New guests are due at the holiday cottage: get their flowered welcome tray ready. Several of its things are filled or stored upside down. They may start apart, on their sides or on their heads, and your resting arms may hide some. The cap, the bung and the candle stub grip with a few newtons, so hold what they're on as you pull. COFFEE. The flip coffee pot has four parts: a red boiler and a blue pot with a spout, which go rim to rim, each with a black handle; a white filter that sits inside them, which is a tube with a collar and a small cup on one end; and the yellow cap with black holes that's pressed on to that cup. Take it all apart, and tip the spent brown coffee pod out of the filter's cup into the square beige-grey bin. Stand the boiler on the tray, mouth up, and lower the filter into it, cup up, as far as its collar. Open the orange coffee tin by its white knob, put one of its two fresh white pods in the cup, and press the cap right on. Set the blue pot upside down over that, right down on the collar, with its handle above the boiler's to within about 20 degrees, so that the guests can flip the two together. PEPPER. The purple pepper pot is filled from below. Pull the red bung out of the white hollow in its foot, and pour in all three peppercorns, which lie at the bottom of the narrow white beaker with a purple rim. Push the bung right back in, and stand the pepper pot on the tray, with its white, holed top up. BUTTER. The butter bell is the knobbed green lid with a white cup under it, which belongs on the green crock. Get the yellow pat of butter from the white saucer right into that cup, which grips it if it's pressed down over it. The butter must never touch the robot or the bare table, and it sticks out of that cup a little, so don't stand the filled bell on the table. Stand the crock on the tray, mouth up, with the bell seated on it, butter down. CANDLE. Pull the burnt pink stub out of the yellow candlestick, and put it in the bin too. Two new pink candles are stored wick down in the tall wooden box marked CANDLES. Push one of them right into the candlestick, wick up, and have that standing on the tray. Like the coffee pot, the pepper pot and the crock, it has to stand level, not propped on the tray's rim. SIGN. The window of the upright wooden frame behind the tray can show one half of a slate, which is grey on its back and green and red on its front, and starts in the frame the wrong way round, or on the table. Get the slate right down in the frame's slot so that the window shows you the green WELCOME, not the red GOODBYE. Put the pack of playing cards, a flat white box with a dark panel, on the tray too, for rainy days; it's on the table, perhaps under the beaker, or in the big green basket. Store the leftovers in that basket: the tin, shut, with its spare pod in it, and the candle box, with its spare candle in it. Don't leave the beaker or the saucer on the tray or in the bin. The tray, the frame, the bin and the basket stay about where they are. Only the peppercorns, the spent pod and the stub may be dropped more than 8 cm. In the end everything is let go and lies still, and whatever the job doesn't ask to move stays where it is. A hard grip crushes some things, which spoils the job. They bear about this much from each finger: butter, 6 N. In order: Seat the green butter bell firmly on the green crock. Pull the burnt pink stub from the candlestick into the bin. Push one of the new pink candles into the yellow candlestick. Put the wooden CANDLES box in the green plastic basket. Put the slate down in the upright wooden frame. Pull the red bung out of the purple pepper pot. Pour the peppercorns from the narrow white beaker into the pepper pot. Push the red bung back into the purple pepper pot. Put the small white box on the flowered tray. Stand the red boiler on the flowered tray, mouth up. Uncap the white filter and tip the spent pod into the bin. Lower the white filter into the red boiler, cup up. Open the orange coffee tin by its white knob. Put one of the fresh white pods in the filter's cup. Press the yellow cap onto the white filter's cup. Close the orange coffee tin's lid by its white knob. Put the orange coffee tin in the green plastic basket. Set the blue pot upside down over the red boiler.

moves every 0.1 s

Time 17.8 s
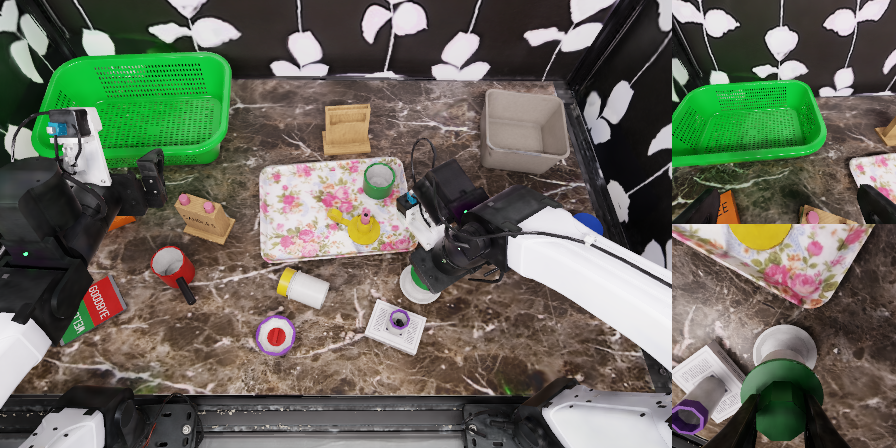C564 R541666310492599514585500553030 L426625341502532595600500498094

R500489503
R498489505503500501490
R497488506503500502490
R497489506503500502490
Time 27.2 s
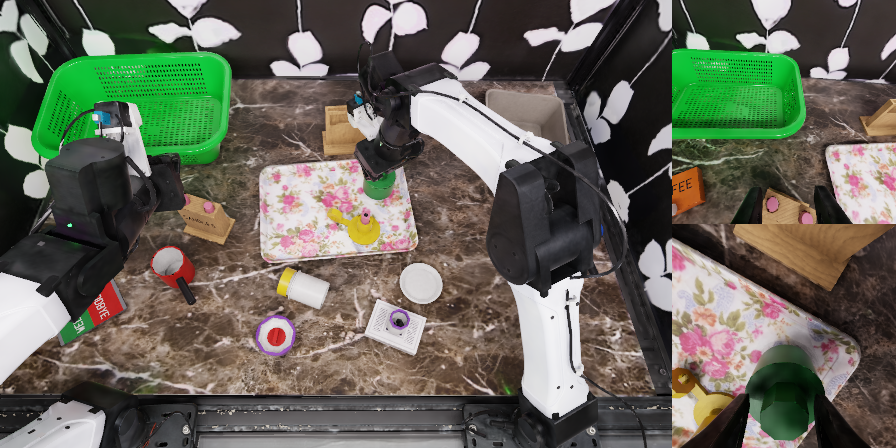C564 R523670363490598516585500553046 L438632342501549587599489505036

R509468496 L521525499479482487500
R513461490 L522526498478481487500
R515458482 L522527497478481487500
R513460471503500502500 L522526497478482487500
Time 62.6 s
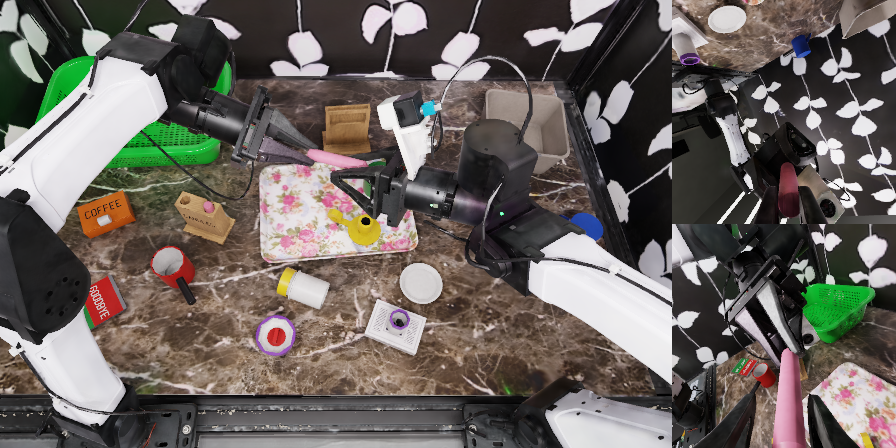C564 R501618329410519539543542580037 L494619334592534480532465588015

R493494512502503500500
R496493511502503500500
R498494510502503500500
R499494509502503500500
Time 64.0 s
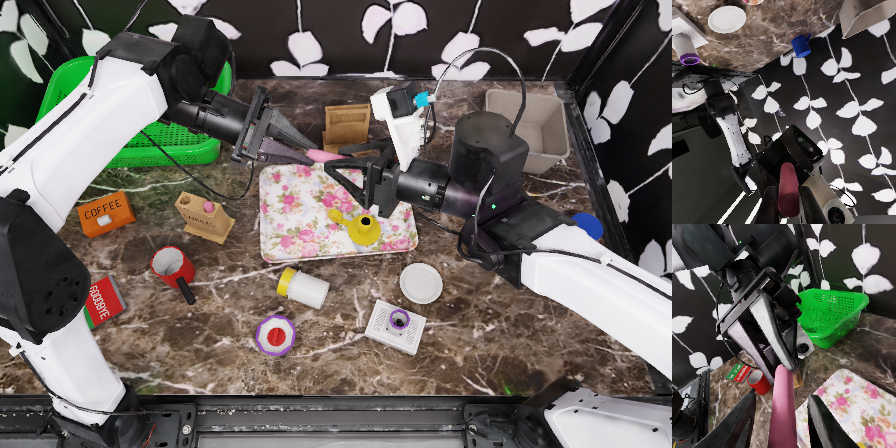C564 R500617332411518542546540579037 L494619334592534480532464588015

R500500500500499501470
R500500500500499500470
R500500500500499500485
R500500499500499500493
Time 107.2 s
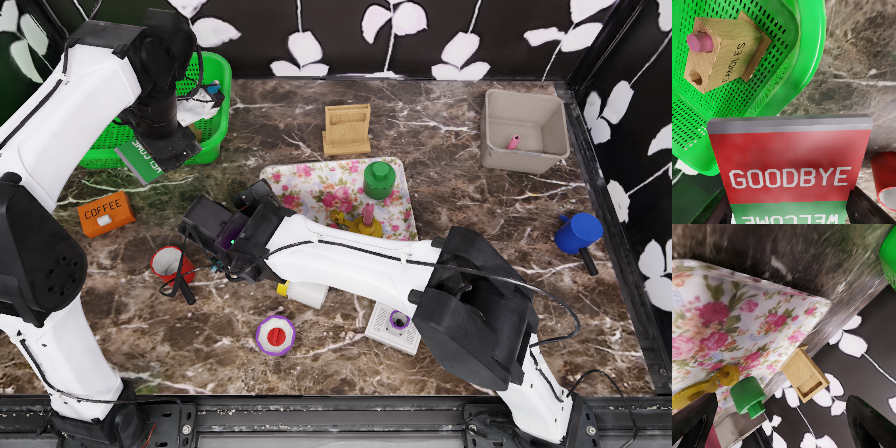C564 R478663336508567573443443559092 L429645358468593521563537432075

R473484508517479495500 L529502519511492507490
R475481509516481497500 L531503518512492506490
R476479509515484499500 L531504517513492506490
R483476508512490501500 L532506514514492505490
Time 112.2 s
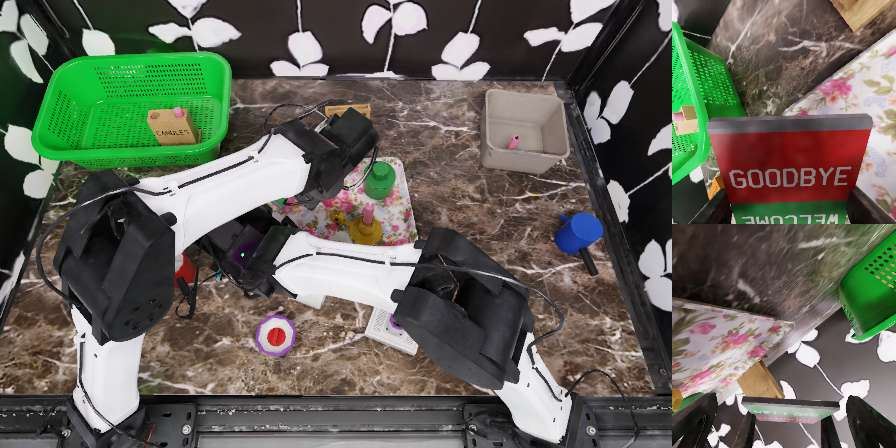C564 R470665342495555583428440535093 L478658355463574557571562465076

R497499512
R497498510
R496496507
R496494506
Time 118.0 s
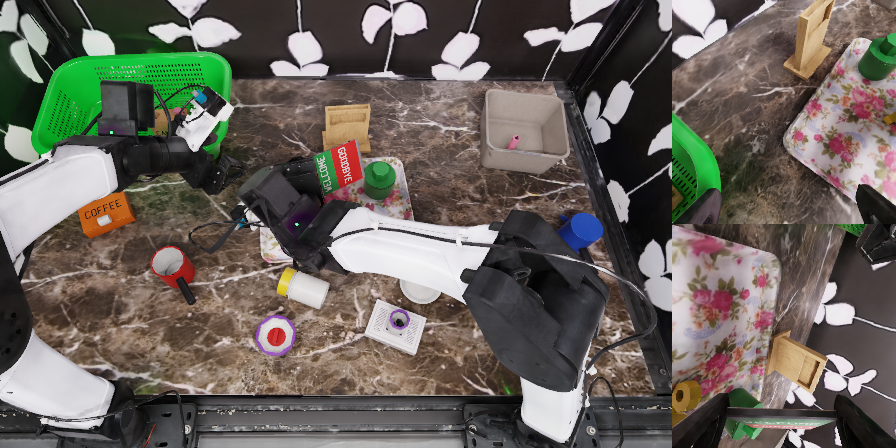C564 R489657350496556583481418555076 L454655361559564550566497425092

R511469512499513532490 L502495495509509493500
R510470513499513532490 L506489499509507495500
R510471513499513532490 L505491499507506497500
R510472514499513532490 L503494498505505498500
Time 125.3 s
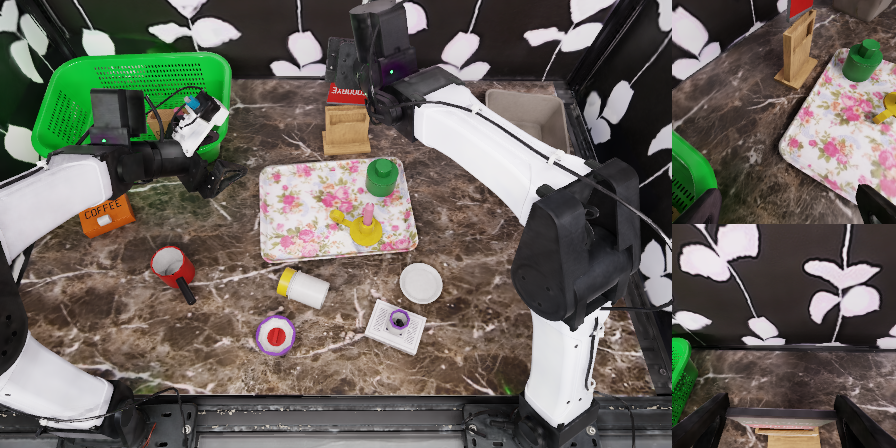C564 R512627394486545588598516508076 L455653361565557550561500420092

R500505500
R500505500
R500506500
R500507500
R500508500
R500508500
R500508500
R500507501
R500507501
R500506501
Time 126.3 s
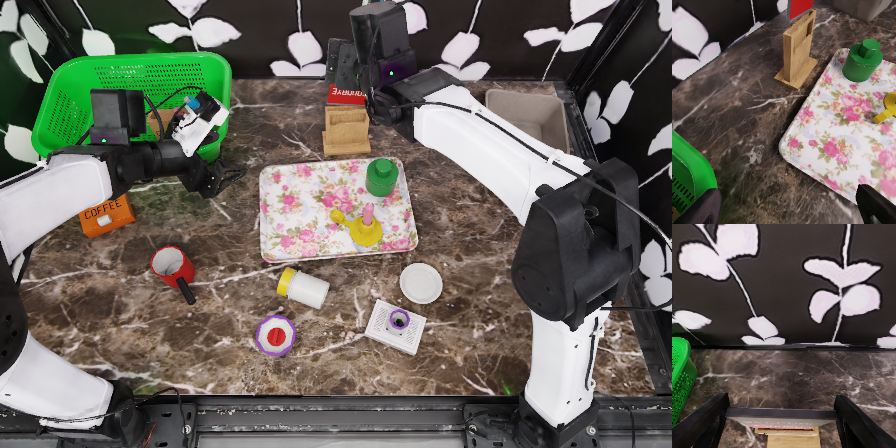C564 R512628394486545588598516508076 L455653360565557550561500420092

R500506501
R500506501
R500505501
R500505500
R499505500
R499505500
R499503500
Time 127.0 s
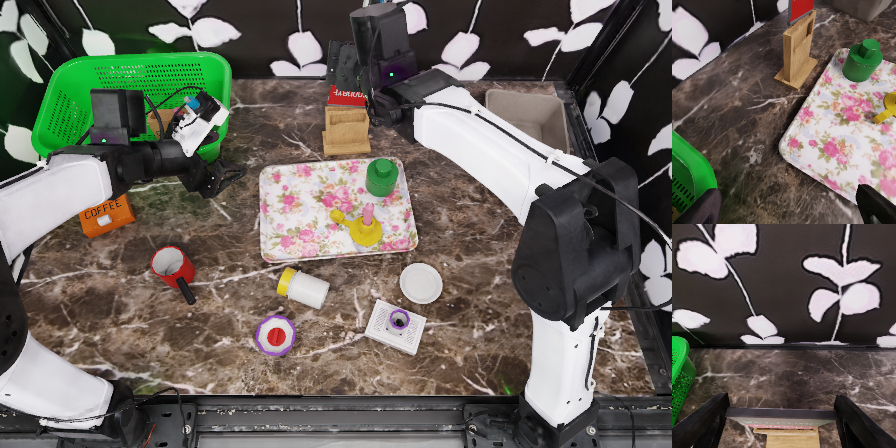C564 R512628394486545588598516507076 L455653360565557550561500420092

R499503501
R499503500
R499502500
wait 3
R498500499500500499490
R496501498500499498490
R497502498501499497490
R499503499501499496490
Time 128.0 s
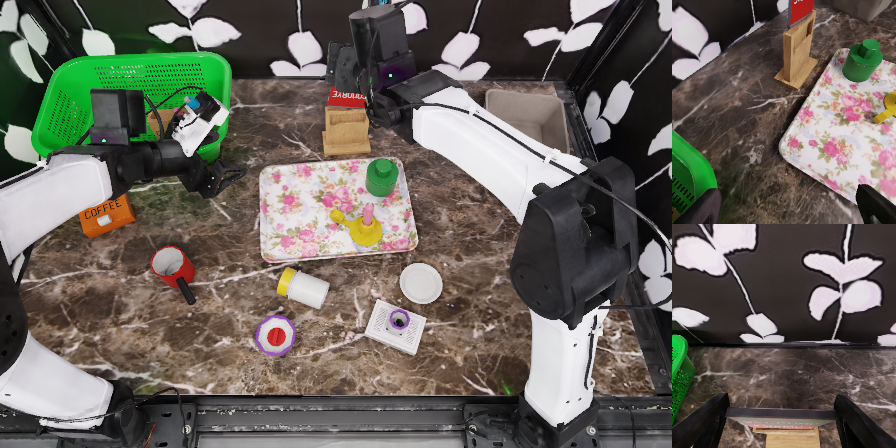C564 R512629394486546588598516508076 L455653360565557550561500420092

R500503500501500495490
R500502500501500495490
R498503500501500494490
R496503499502500493490
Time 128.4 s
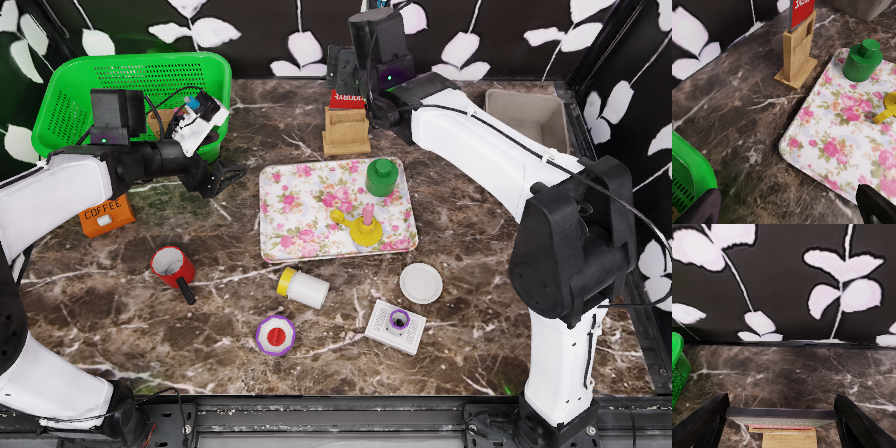C564 R512631394487546588599513508076 L455653360565557550561500420092

R493504499502500491490
R492504498502500490490
R491504499502501489490
R491502499502501488490
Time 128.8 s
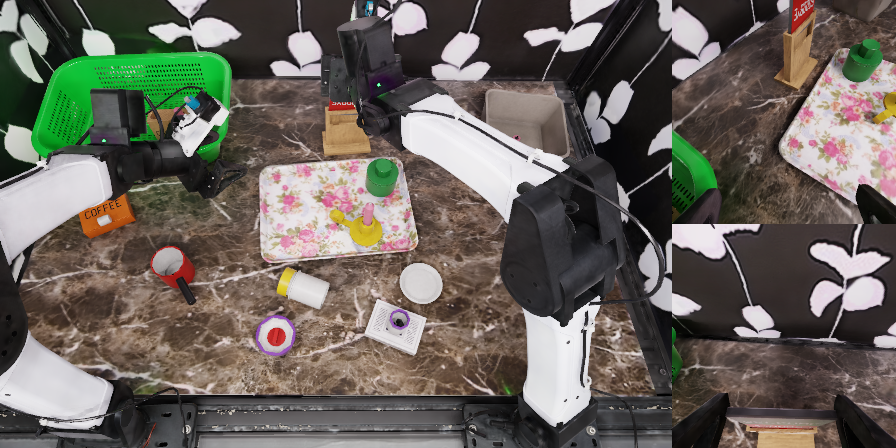C564 R510634394490547588599506508076 L455653360565557550561500420092

R493504499502501491490
R496507499502500493490
R498510499502500496490
R499516499502500497490
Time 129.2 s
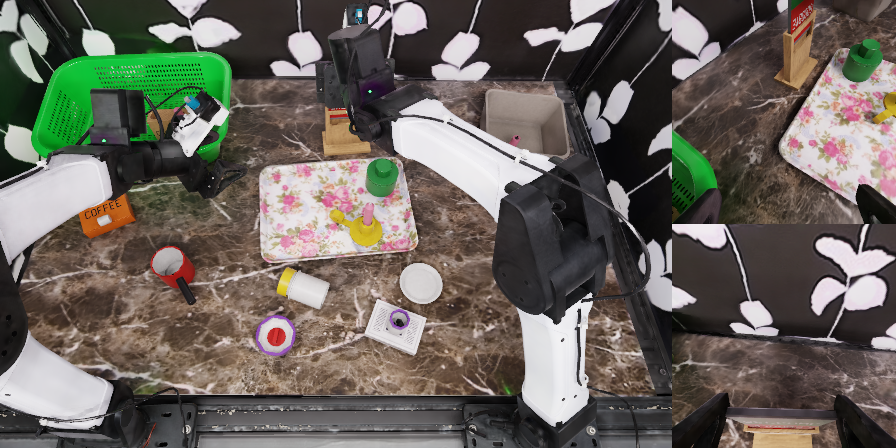C564 R509637394491546588600502509076 L455653360565557550561500420092

R498520499501501497490
R498521500501501497490
R498521500501501497490
R499520500
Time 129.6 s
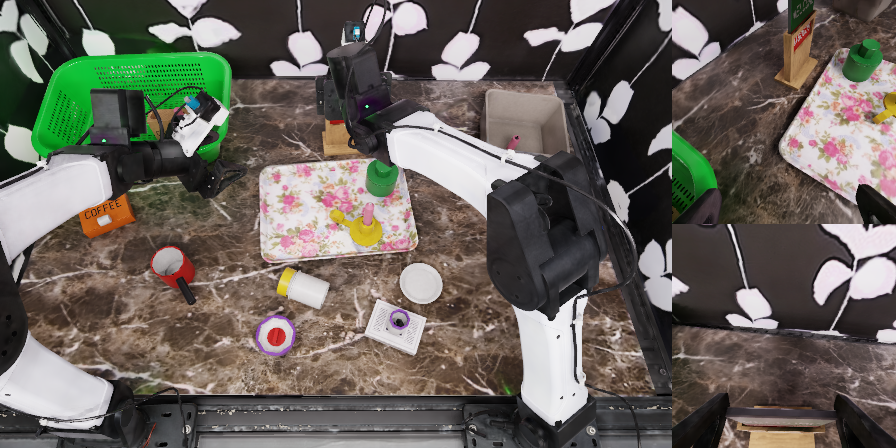C564 R508644394492547588600501509076 L455653360565557550561500420092

R499519500
R499517500
R499513500
R499511500
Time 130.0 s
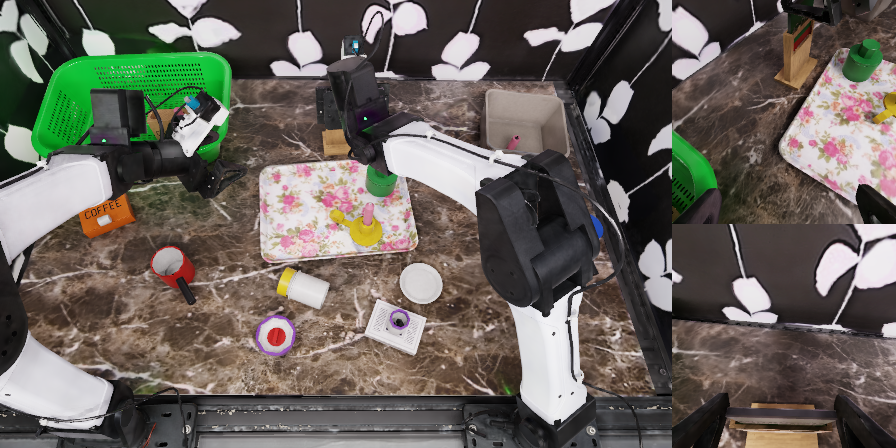C564 R508650394492547588600501509076 L455653360565557550561500420092

R499509499
R499509499
R499508499
R498509500
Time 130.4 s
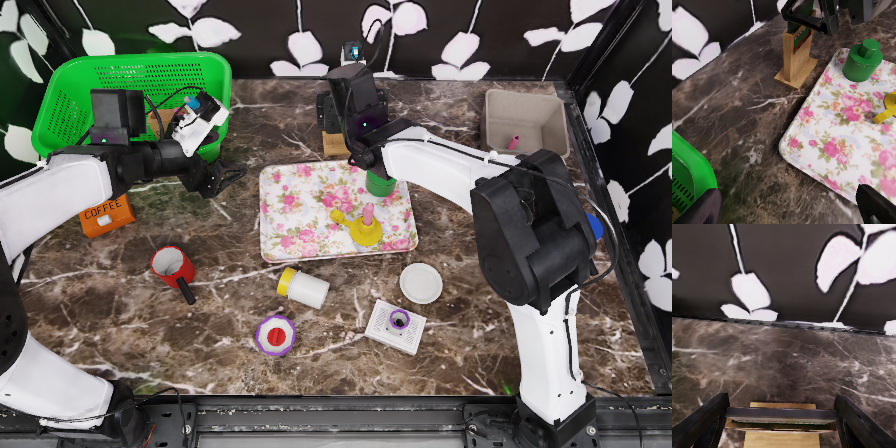C564 R508652394492546588600501509076 L455653360565557550561500420092

R499510499
R499510499
R499507499
R499504499
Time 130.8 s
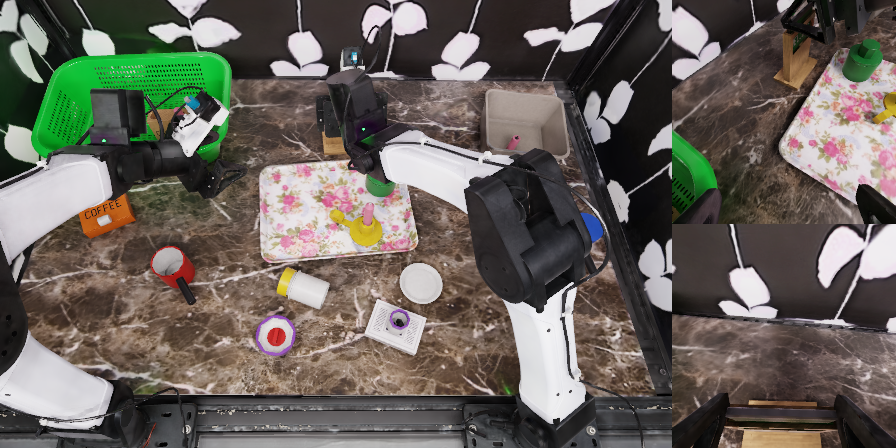C564 R508655394492547588600501508076 L455653360565557550561500420092

hold
hold
hold
hold
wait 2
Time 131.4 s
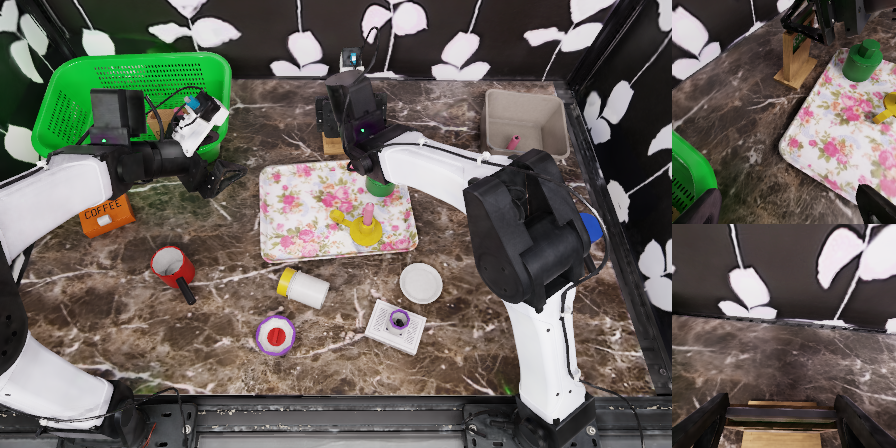C564 R508655394493546589600500508076 L455653360565557550561500420092

hold
hold
hold
hold
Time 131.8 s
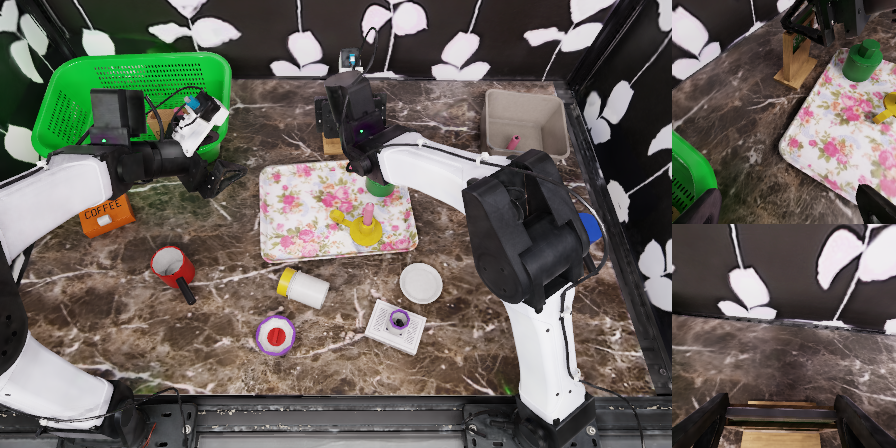C564 R508655394493546589600499508076 L455653360565557550561500420092

R500500500500500500518 L504499492498498501460
R500500499500500500518 L507498485495497502460
R500501499500500500513 L511496472491494505460
L513491464489492507464
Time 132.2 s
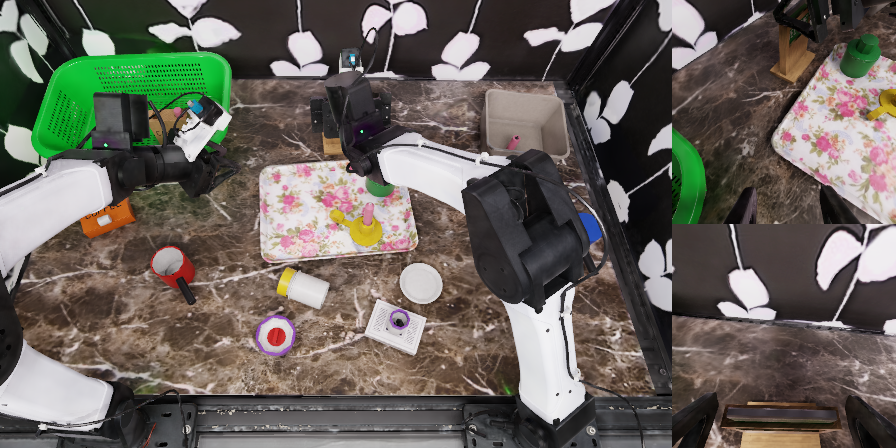C564 R508655394494545589600499508092 L457652356562561549563498422035

R500499496 L513493458487489508474
R501496494499500501500 L510498456485487509491
R501492487 L507505455482486510500
R502485482 L506509455481485510500
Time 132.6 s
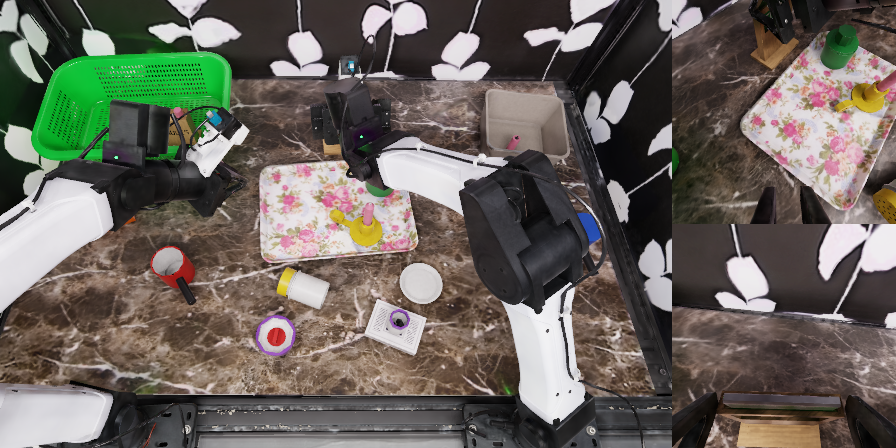C564 R509659392494548587600497508092 L463649343553571546569495428018

R502475477 L504510455481484511500
R502462476503500504500 L503511454482484511500
R501462485504501505500 L502511454482484511500
R501469492504501505500 L502511454483484512500
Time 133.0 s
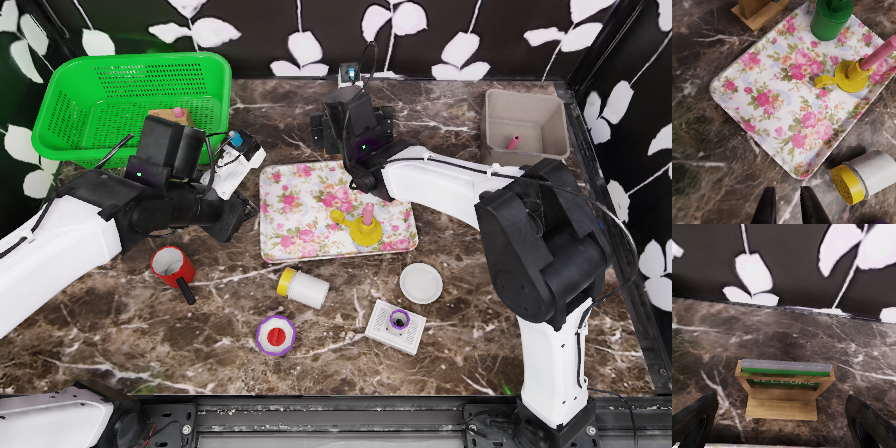C564 R508654385493548588599497510092 L467650329542582539577490437018

R502480498502502504500 L501511454483483512500
R503486498501502503500 L501509454484483512500
R502485499502501503500 L500507456485483512500
R502485499502501503500 L501504458486483512500
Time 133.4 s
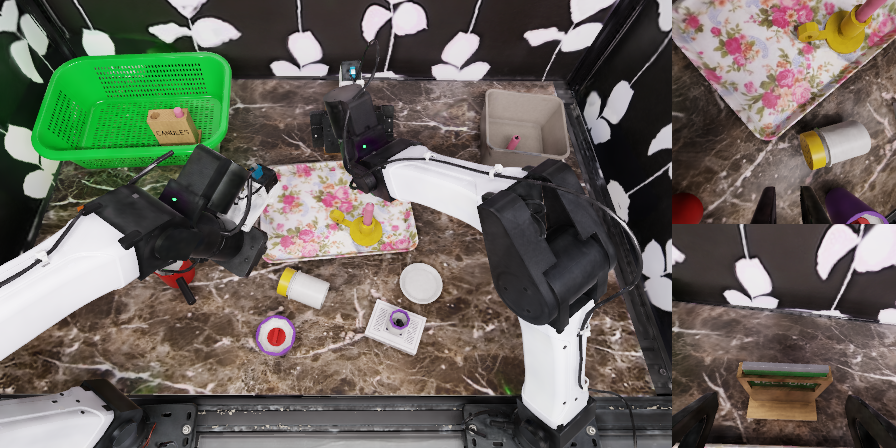C564 R508653385493547588600498509092 L471654314529592527584489447018

R502486499 L502502460487483511500
R501487499 L502502461487482511500
R501493500 L502507460486483512500
L502510460486483512500
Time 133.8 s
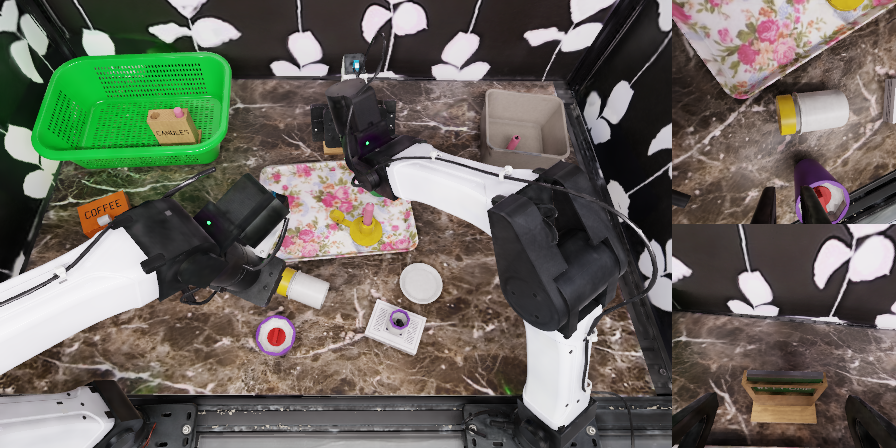C564 R509649385492545589600501508092 L475656301519597517590490459018

R501504500 L498507472490487510500
R501504500 L498506476491487509500
R501504500 L499504479493489509500
R501503500 L501505479493490509500
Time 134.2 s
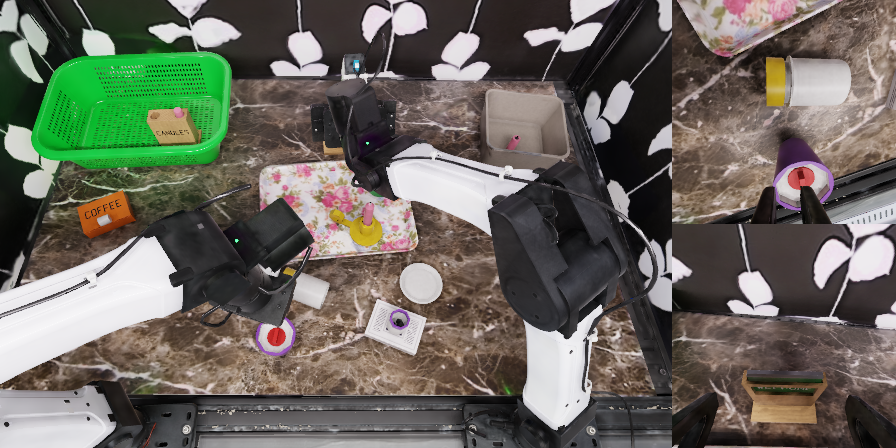C564 R509649385492545589600501508092 L477658293511599509595492469018

R501503500 L500504482494493507500
R501503500 L498503486495493507500
R501503500 L498502487496494506500
R501502500 L500502487496496506500
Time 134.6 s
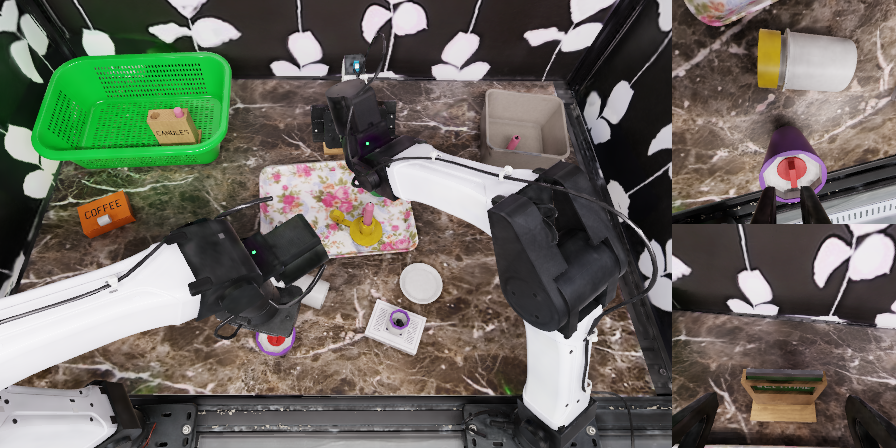C564 R509649385492545589600500508092 L478660289507600505596494474018

L499502488496496505500
L499502489496496505500
L499502489496497505500
L499502488496497505500
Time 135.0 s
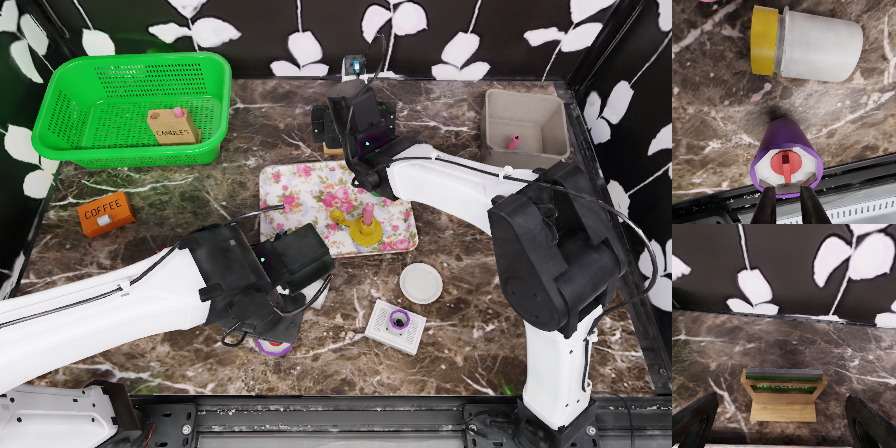C564 R509650385493545589600500508092 L478661286505600502597495477018

L499501491497498505500
L498500494498499504500
L497499496499499504500
L497498497499500503500
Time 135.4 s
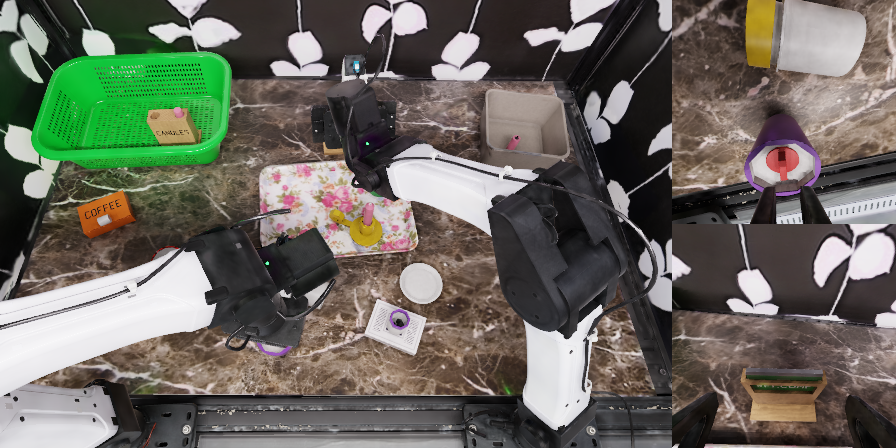C564 R509650385493545589600500508092 L479661285505600501598496479018

L497499497499500504500
L497499497499500504500
L497499497499500503500
L496499498
